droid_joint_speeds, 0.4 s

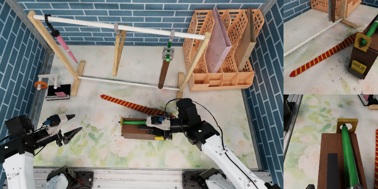R joints 28 72 45 -20 -51 -40, 209 -47 194, 2 89 -46, 100 -2 1, 39. L joints 29 56 46 -64 68 72, 216 246 230, 54 -77 -35, -82 -58 0, 60. Camera 53 -17 922, 38 0 -92, 1 -100 0

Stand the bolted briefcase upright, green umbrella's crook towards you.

[0.00, 0.00, 0.00, -0.01, -0.01, 0.00, 0.62, 0.00, 0.00, 0.00, 0.00, 0.00, 0.00, 0.35]
